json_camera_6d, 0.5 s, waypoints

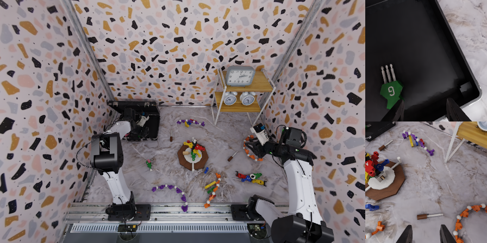R 333 106 752, -46 -10 88, 81 -46 37, 30. L -251 67 998, 24 21 95, 91 30 -30, 50. Camera 879, 2 -64 -77
{"right": {"position": [0.333, 0.106, 0.752], "rotation": [-0.371, -0.881, -0.292, 0.806, -0.462, 0.370], "gripper": 0.030}, "left": {"position": [-0.251, 0.067, 0.998], "rotation": [0.343, -0.932, 0.119, 0.907, 0.295, -0.300], "gripper": 0.050}}

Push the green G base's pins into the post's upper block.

{"right": {"position": [0.330, 0.113, 0.747], "rotation": [-0.361, -0.896, -0.259, 0.805, -0.440, 0.398], "gripper": 0.030}, "left": {"position": [-0.291, 0.063, 1.000], "rotation": [0.188, -0.976, 0.112, 0.976, 0.174, -0.130], "gripper": 0.051}}
